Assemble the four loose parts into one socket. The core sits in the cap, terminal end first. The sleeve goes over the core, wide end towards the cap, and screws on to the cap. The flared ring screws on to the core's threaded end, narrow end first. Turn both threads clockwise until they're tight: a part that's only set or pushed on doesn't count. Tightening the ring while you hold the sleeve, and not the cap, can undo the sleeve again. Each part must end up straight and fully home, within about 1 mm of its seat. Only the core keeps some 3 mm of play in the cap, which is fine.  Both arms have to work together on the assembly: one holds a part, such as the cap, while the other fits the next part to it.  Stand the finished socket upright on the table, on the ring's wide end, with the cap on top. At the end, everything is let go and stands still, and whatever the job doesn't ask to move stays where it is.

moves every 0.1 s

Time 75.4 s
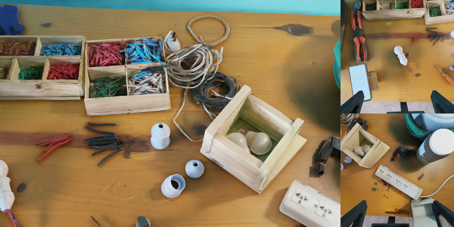C557 R590625313500586550600500500095 L415626314503588547600498497095

R497503503500499501460 L503502504500501501460
R493506505499497501460 L505505508499502501460
R483515511498493503465 L514511517499505502475
R474523516497490505484 L520517525498506504500
R461534522495485508492 L532525534498509506500
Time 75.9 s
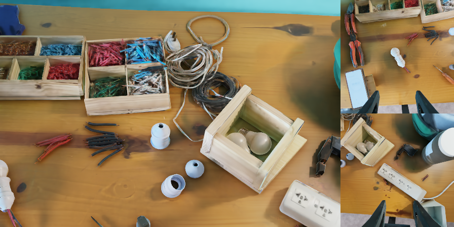C557 R586630315495588547600501507041 L421630319504589546599501489052

R451540525495482510500 L538529541499510507500
R440547524494478512500 L547533545500511509500
R433551522494476514500 L553535547502511510500
R433549517495477514500 L560536542503511510500
R435545512495478514500 L563536537505511510500
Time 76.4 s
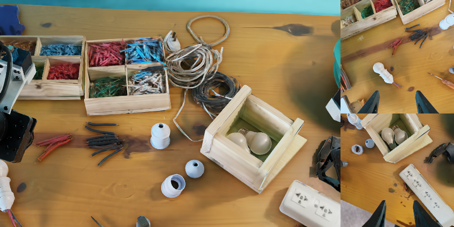C557 R563652321473592530593517533040 L445646333505591541594510467052

R444536507497481512500 L566536529506511509500
R451529504498484511500 L568536523507510509500
R464519501499488509500 L570536514508510508500
R473513500499491507500 L571536509508510508500
R483506500500494506500 L571537500509510508500
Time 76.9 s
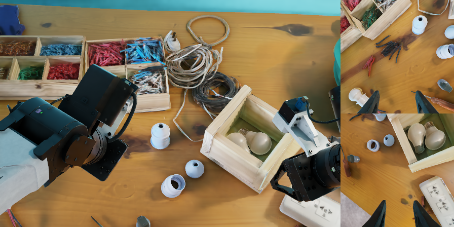C557 R549662322461590522585526546040 L476662335504589545582522448052

R489504499499496504500 L571536495509509507500
R493502498499497504500 L565537490509508506500
R494502498499498503500 L559535489509507505500
R494502497498498503500 L546533493509505504500
R495503497498498503500 L538531497508504503500
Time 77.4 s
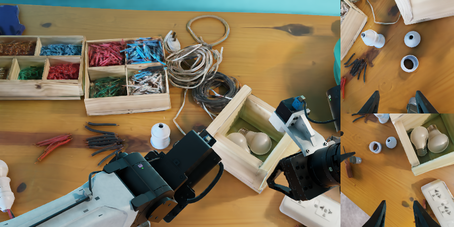C557 R548662323459589522584527547040 L502678327506586551570532437052

R495502497498498502500 L525527504507501502500
R497502497 L517525508506500502500
R498501498 L508520510504499501500
L503516511503499501500
L500512509
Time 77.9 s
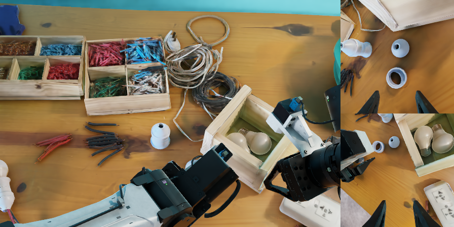C557 R547663322457588521583529548040 L509686329507584554569535436052

L499510507
L498508504
L497507503501499503500
L496507502501499503500
L495507502500499503500
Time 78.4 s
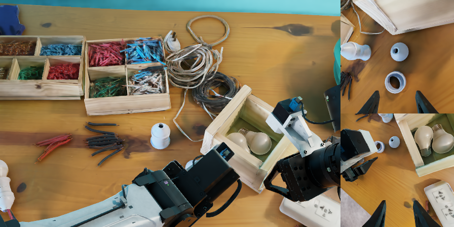C557 R547663322457588520583529548040 L510687330509583555570534437052

L495506501500499503500
L495506501500499504500
L495506501500499503500
L496504500
L497501500
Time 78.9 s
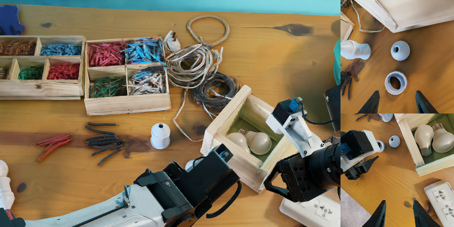C557 R547663322457588520583529548040 L509688330507583555569536438052

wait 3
L499502500
L498503502
L498506505
L498509507
L499510508
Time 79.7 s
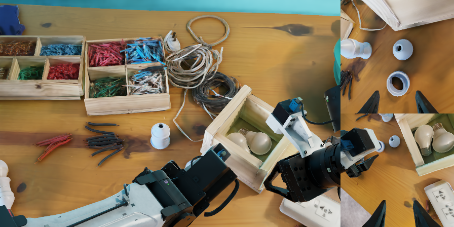C557 R547663322457588520583529548040 L508690331505583555569537438052

L501510508
L503508508
L505508508
L505506507
L505504506
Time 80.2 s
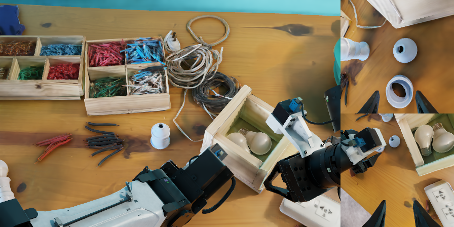C557 R547663322457588520583529548040 L507694333504583555569538438052

L506501504
L506499503
L506499503
L506499502
L505499502
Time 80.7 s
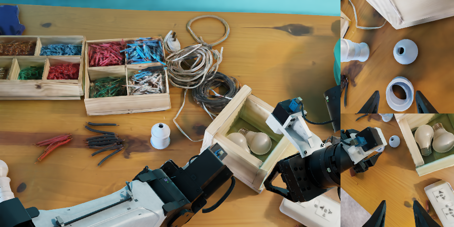C557 R547663322457588520583529548040 L507694334504583555569538438052

L505499502
L504499502
L503499501
L502499501
L502498501
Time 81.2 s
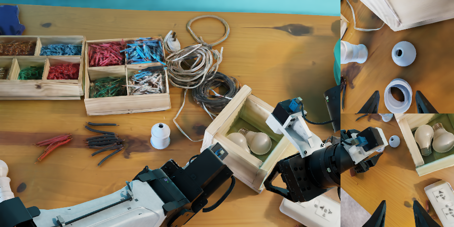C557 R547663322457588520583529548040 L508694334506583555569537438052

L501498501
L501498501
L501498501
L501498501
hold
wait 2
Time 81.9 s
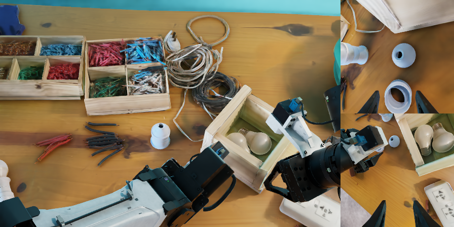C557 R547663322457588520583529548040 L509694334506583555569536438052

hold
L499501499500500501472
L499500499500500501472
L499500500500500501485
L499500499500500501492
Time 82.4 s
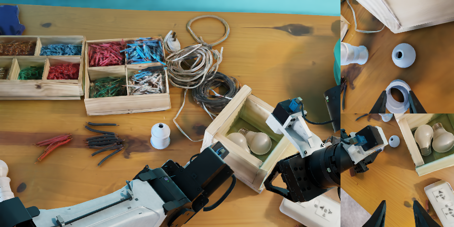C557 R547663322457588520583529548040 L509694334506583555569536438032

L499500500500500501492
L499501499500500501492
L500499499
L500497500
L501492500
L503487500
L503481500500499498490
L502477500499498497490
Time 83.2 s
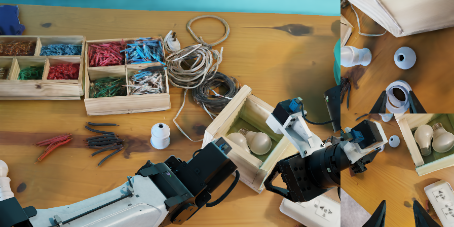C557 R547663322457588520583529548040 L510691335506583555569536438032

L498474501495492490490
L495469503492487483490
L487467506487478472490
L481463507484472464490
L476458507479465454490
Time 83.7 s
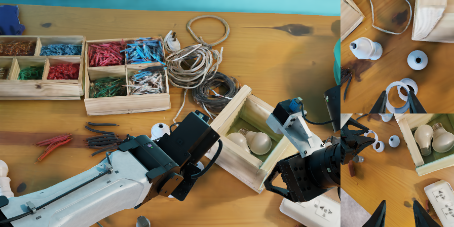C557 R547663322457588520583529548040 L504684339513588545587511452032

L476455506476461447490
R496500501499500499500 L476453502472458442490
R492500502498499499500 L476455496468458441490
R481500504496499496500 L477451491465461439490
R473498508495499495500 L478445488463463438490
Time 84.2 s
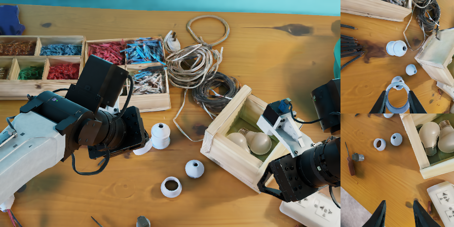C557 R544664322459590516582529549040 L489671346543584534587452507032

R460499508494499491500 L475436484461466437490
R452502506492500488500 L474428481460469437490
R443507500491500485500 L474425476461474439490
R439511496491501482500 L475426472462479442490
R439515488493502480500 L481434471467487449490
